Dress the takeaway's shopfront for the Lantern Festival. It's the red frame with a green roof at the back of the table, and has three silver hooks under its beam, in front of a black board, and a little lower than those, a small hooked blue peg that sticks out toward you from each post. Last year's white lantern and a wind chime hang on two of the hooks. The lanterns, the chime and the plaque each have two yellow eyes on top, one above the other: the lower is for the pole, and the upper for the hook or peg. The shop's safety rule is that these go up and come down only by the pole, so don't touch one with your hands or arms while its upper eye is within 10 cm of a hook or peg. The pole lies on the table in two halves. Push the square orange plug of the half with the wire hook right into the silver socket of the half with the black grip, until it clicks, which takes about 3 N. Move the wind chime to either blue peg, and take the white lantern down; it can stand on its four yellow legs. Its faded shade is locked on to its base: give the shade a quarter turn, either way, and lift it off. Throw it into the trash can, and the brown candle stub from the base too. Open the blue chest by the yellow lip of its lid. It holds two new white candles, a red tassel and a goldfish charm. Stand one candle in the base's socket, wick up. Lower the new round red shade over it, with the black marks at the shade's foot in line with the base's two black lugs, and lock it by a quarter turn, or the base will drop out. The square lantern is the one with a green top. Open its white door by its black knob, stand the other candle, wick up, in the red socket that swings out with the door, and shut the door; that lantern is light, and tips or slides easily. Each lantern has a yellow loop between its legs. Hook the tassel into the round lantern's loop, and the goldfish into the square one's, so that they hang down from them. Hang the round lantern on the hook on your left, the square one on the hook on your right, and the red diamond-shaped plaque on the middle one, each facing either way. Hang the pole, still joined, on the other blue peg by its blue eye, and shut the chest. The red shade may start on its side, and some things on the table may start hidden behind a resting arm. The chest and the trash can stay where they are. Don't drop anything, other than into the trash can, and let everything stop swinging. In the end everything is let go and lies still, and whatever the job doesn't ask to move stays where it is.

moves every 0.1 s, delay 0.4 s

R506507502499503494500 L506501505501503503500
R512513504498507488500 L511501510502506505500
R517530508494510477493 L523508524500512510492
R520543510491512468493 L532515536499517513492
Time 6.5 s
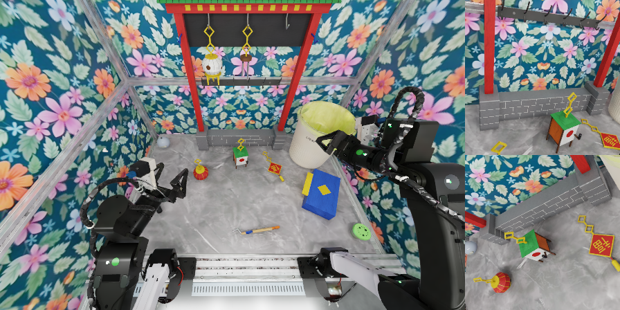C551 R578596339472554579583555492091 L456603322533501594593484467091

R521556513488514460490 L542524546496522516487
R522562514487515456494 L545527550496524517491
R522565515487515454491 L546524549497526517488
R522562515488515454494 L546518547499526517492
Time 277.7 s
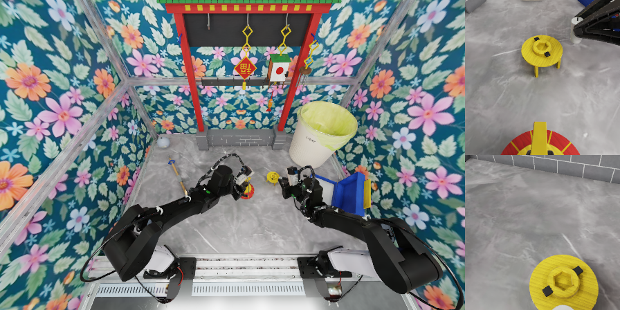C551 R561675355459539582590503543015 L519664341574550545552500414005

R490483521510498502500
R493482515510498502500
R495482510510499502500
R496481507510499502500
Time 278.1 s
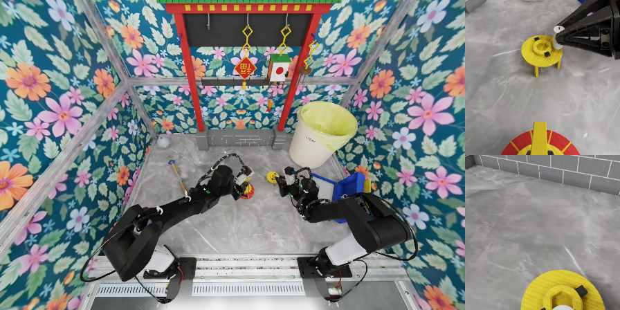C551 R559679360455532583588501548015 L519664341574550545552500414005

R497480507510499502500
R497480507510499502500
R497480506510499502500
R498481506509499501500
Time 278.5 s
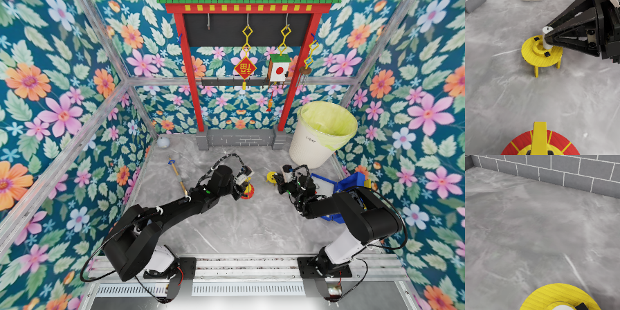C551 R558680363454532583588501548015 L519664341574550545552500414005

R498483505507500501500
R499488504505500501500
R499492502503500501500
R500495501
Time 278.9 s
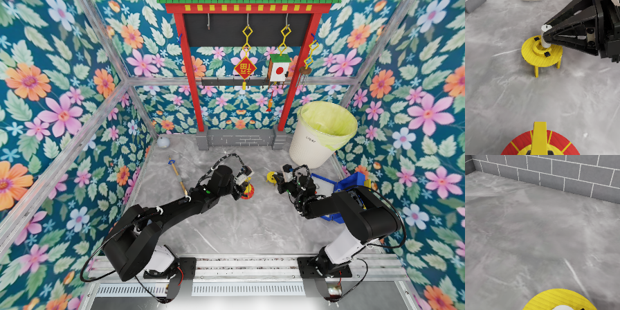C551 R558679364454529584587500549015 L519664341574550545552500414005

R500498500
hold
hold
R500502500
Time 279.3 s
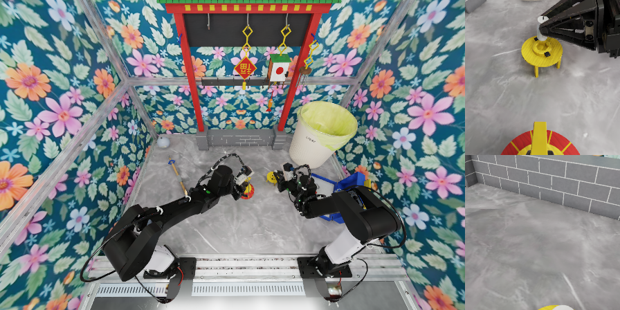C551 R557675365453525585587498549015 L519664341574550545552500414005

R500505500499500500500
R500508500498500499500
R500512499497500499500
R500512499496500499500
R500510499497500499500
R500510500497500499500
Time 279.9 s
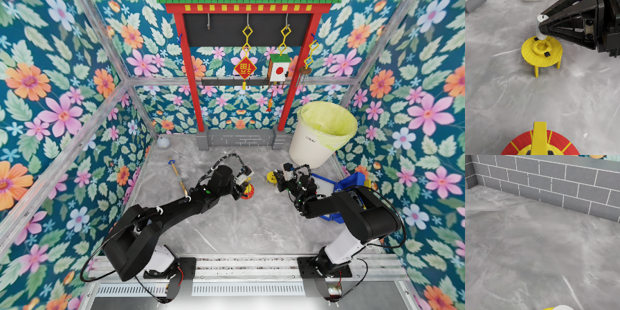C551 R557675365453524585587498549015 L519664341574550545552500414005

R500513500496500499500
R500516500495500499500
R500518499495500499500
R500516499496500499500
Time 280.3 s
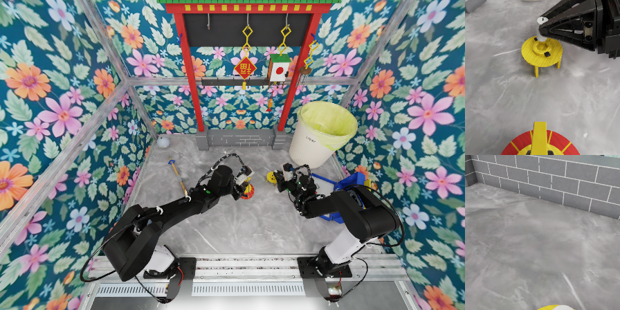C551 R557676365453525585587498549015 L519664341574550545552500414005

R500515499496500499500
R500512499496500499500
R500509500
R500509500
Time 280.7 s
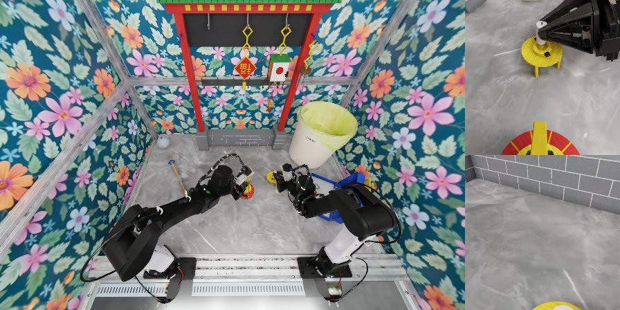C551 R557678365453527584587499549015 L519664341574550545552500414005

R500510499
R501511498497500499500
R500511498497500499500
R500510498497500499500
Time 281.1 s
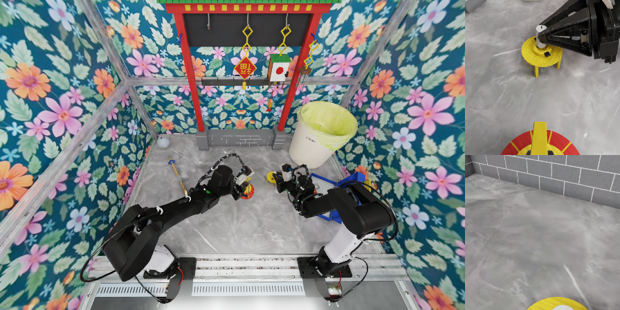C551 R557680366453528584587499549015 L519664341574550545552500414005

R500507498
R501504499
R501504499
R501504499
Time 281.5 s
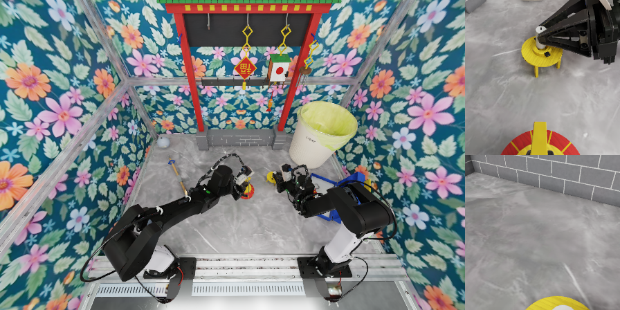C551 R557681366453529584587499549015 L519664341574550545552500414005

R501503499
R501502499
hold
hold
hold
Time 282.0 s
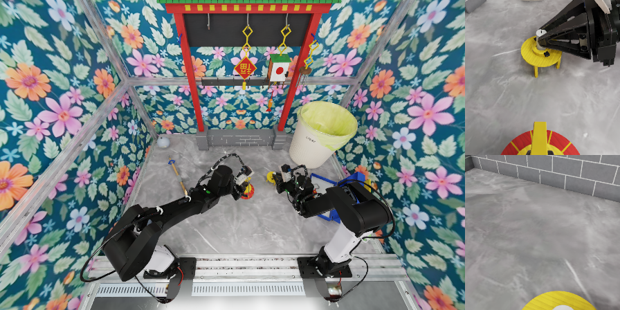C551 R557682365453530583587500549015 L519664341574550545552500414005

hold
R501501499499500500517
R500501499500500500517
R500500499500500500511
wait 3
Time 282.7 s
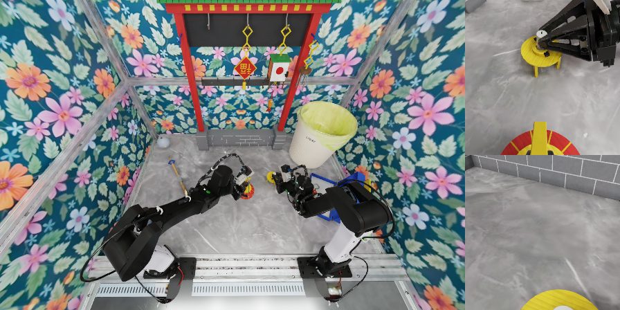C551 R557682365453530583587500549025 L519664341574550545552500414005

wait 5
R506499493499501500500 L503497507500495500496
R512500485497501500500 L506494513499490499496
R516500473494503499500 L516487521500485498496
R519498468492504498500 L527482527500482497496
R517499469491504498500 L528483527500482497496
R515498467490506496500 L526485526500482498496
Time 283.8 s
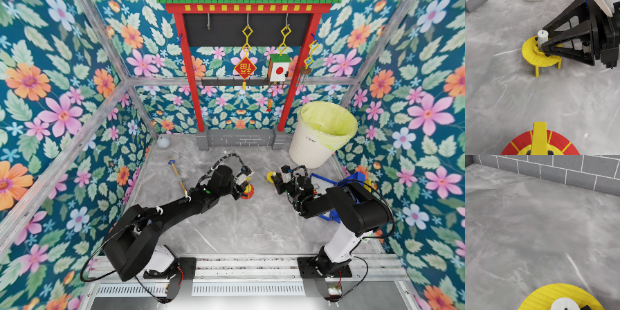C551 R557683363453532582587500549031 L519663341573550546553500415005

R513498463488508495500 L524488525499481498496
R512496458488509494500 L526488526499481499496
R510500465488508495500 L520492521499484499496
R510503466488508496500 L520492520499485500496
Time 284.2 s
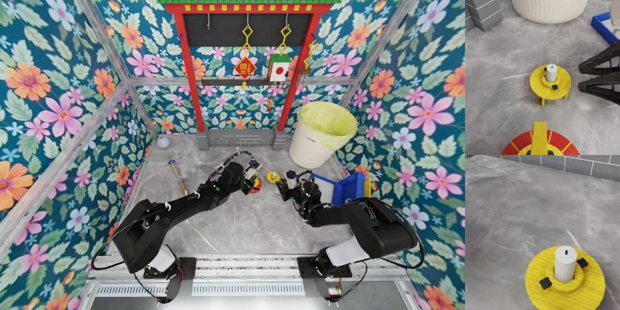C551 R562681354455536582588501547031 L528657347569547555563499422005

R510505465487508495500 L521491521499485500496
R508497460489508496500 L528488522500485499496
R509496468491507496500 L522493517500488499496
R505491479495505498500 L519497515499489500496
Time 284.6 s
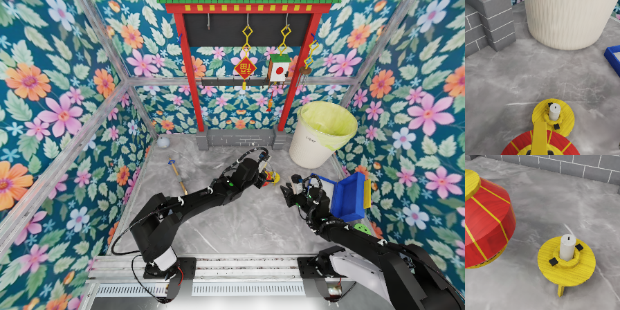C551 R563673343461539583590499543031 L538651353563544564572498431005

R502485489499503500500 L517500515499490501496
R497477494503501502500 L519499516500491501496
R496473497505501504500 L515502511500493501496
R498476501505502504500 L512509509499494502496
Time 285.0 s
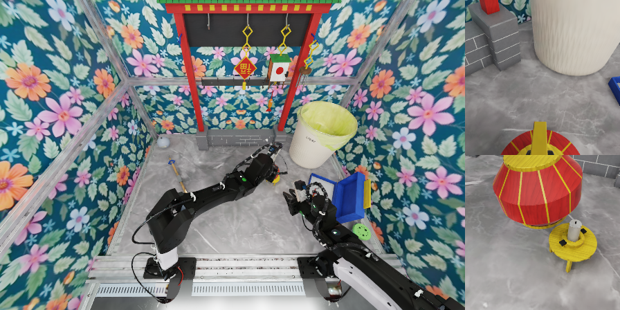C551 R563668333463541584591499541031 L547645358558541571579496438005

R500484502502502502500 L511513510498495502496
R501489503501502501500 L511515511498496502496
R501490503 L510515509498496502496
R501489503502502502500 L506515508499497503496
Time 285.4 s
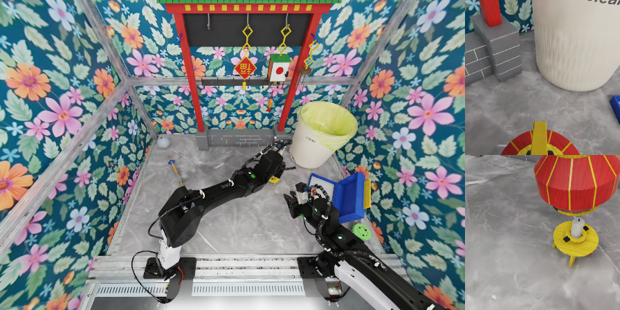C551 R562664330463540584591499541031 L553643361554539574582495443005

R501489503502502502500 L504514507499497503496
R500490503 L503513507499497502496
R500492502 L502514508499497502496
R500496501 L502513508499497502496
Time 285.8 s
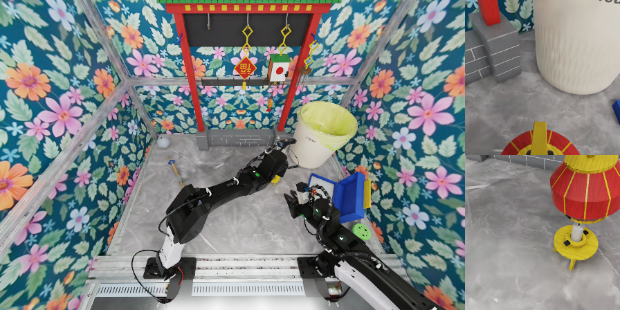C551 R562663330463539584591499541031 L556645364552540575583495445005

L501512508499498502496
L501509507
L501507505
L502506504
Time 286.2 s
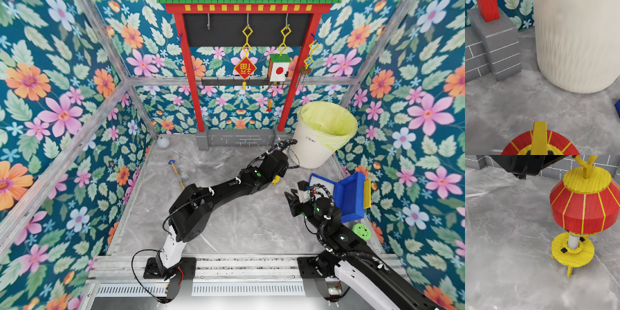C551 R563661331464537585592500539031 L557647365552541575583495445005

L502506504
L500507504
L499506502
L498503501
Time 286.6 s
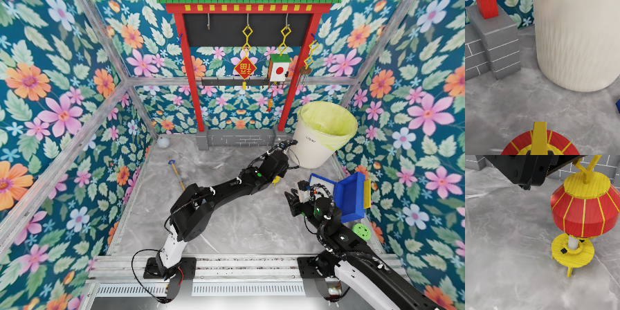C551 R563661331464537585592500539031 L558648365552542575583495445005

L499501501
hold
hold
hold
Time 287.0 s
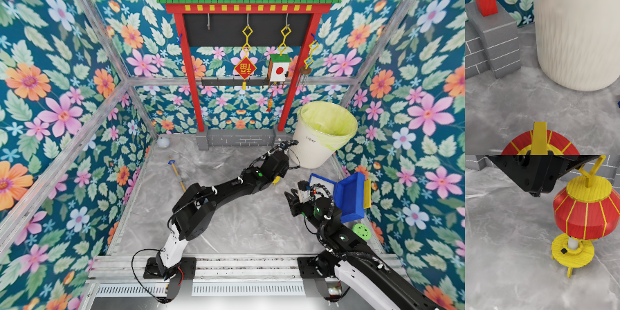C551 R563661331464537585592500539031 L558650366551543575584496445005

hold
L499504497499498501496
L498508493498497503496
L497508494498497503496
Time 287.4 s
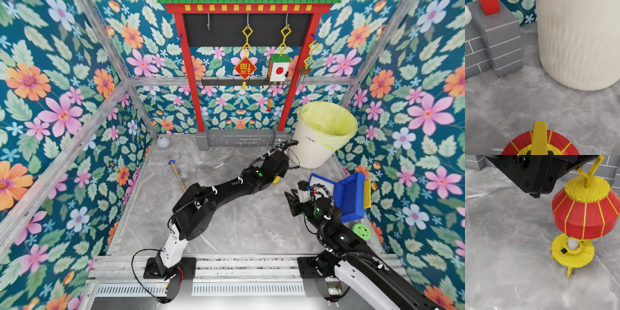C551 R563661331464537585592500539031 L558650366550543575584496446005

L499511495498499503496
L501512496
L502514498
L502513498499501502496
L502513498499501502496
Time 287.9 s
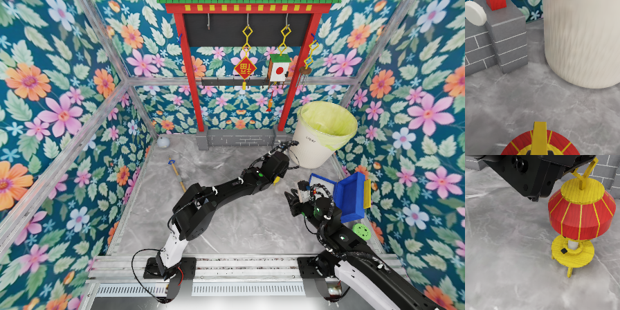C551 R563661331464537585592500539031 L557651366547544576586497449005

L502512498499501502496
L502512498
L502510498
L502508498
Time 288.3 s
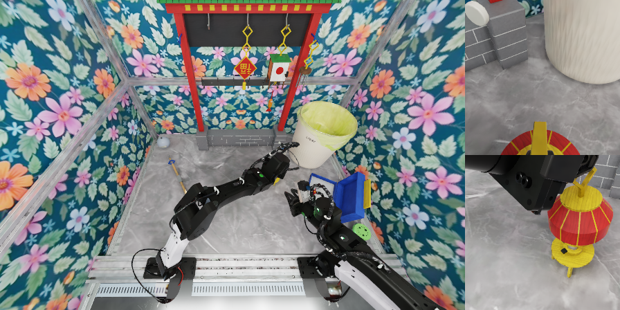C551 R563661331464537585592500539031 L557653366546546576586498449005

L502505497
L502504497
L502503497
L502504497
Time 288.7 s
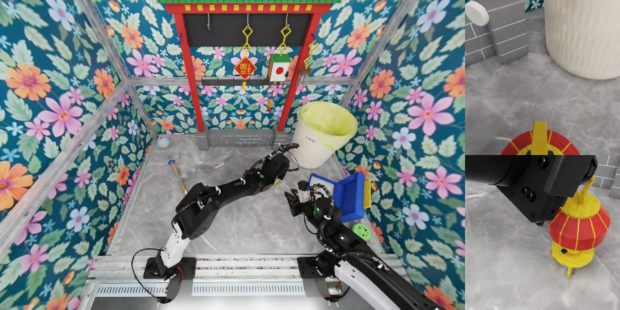C551 R563661331464537585592500539031 L557656366546547575586498449005

L501504498
L501504498
L500505498
L499504499
L500502499
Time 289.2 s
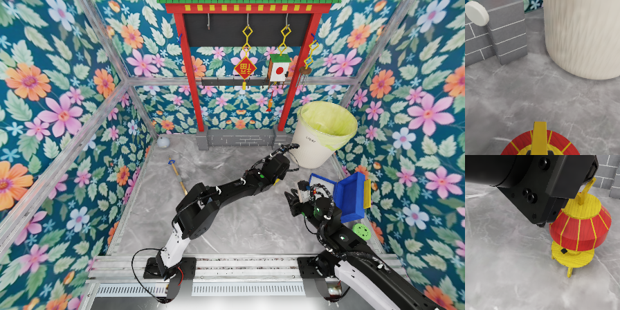C551 R563661331464537585592500539031 L557656366546547575586498449005

hold
hold
hold
L500502500499500501496
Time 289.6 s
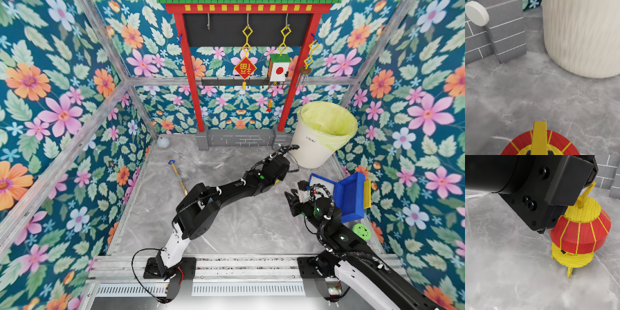C551 R563661331464537585592500539031 L557657365546547575586498449005

L500505500
L500505500
L500504500
L500502500
L499501500
L500503500499500501496
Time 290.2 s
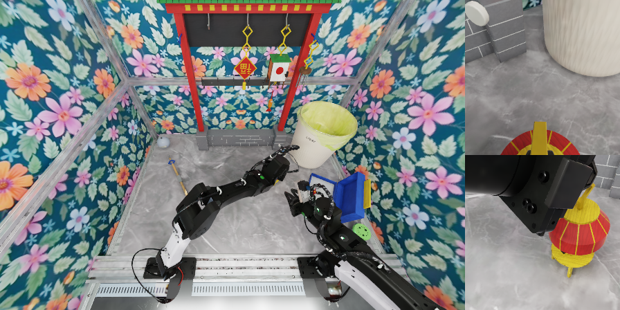C551 R563661331464537585592500539031 L557658365546547575586498449005

L500506500
L501509500498500502496
L501510501
L501507501
L501504500499500501496
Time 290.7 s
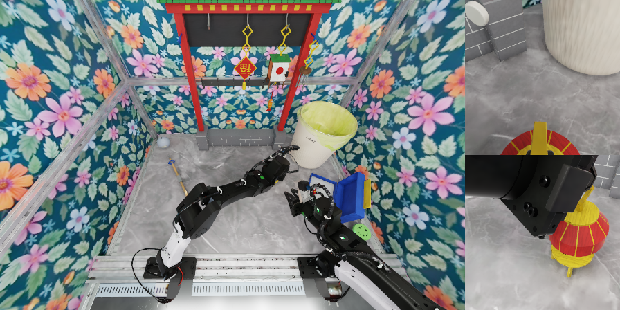C551 R563661331464537585592500539031 L558658365546548575586499449005

L501503501
hold
hold
hold
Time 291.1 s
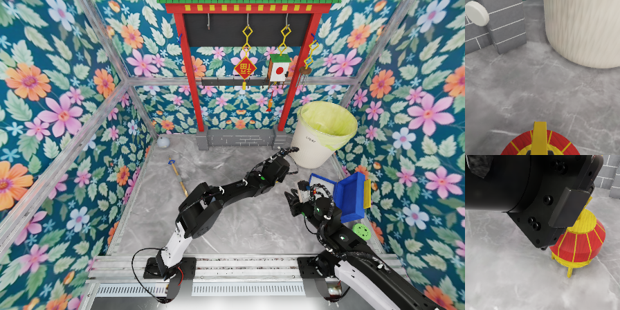C551 R563661331464537585592500539031 L558662365545550574586500449005

hold
L501500500500500501526
L501500500500500501526
L501499500500500501520
L500498500
L500496500
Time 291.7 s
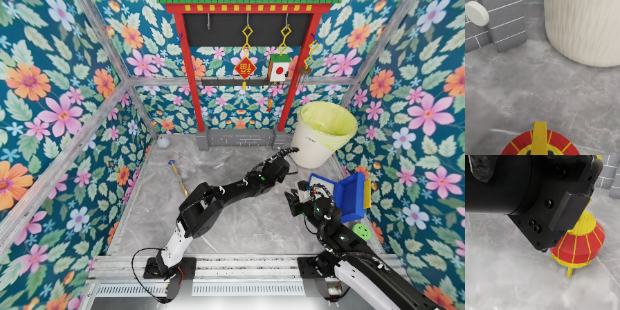C551 R563661331464537585592500539031 L558662366545550574586500449008

L499497500
L499497500
L499498500
L500497500
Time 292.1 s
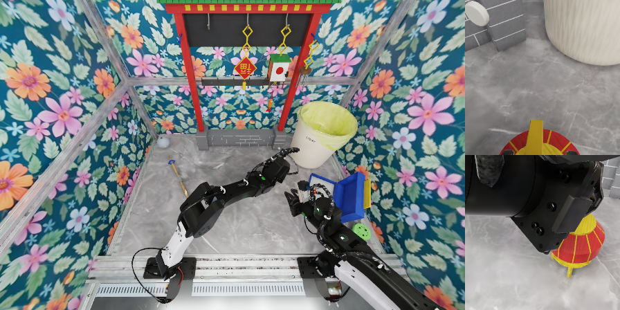C551 R563661331464537585592500539031 L558663366544551574586500449030

L500497500
L500497500
L499498500
L499498501
L499498501
L499498501
L499498501
L500498500
L499498500
L500498500
R505504494493500498500 L495494494
R510507489487501496500 L491489487500499499500
R520491484481503496500 L485478479502498497500
R526468482479505497500 L482465472504498495500
R531448482479506499500 L482466467512497490511
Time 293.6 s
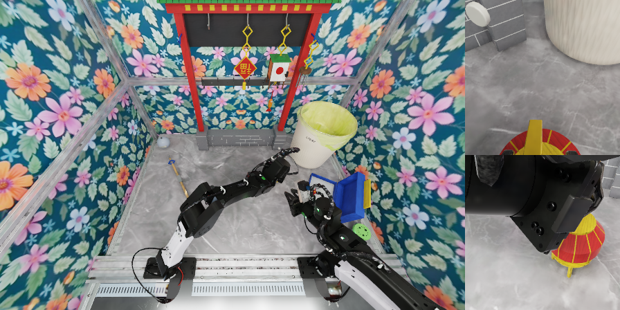C551 R563661331464538585592500539031 L558663366544551574586501449030

R532445478477506499500 L482474466518496487511
R534450476474508499500 L478502459522495487524
R533456474471509499500 L477521455524495488518
R535455478471515500500 L479541456519498490528
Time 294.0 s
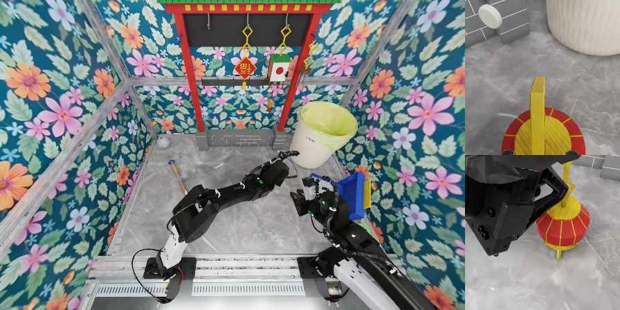C551 R569654329469549581594502535031 L554659359543550575586502449033

R536453482471521501500 L483547461515501491518
R523463498475528502500 L495548491505502491510
R512475512478534503500 L502556514495504494500
R489505524481534504500 L508544530491503495500
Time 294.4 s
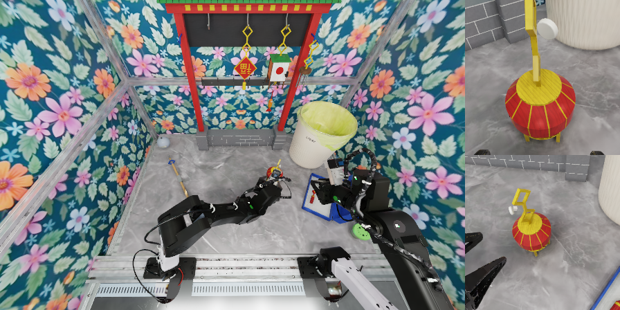C551 R581630327480561577598507520031 L546667343545535582586507450062

R477521533485536505500 L511532537491503494500
R470536533489533504500 L515520530494502494500
R468538534492532503500 L514521520496502496500
R467538535495530502500 L509520508497503499500
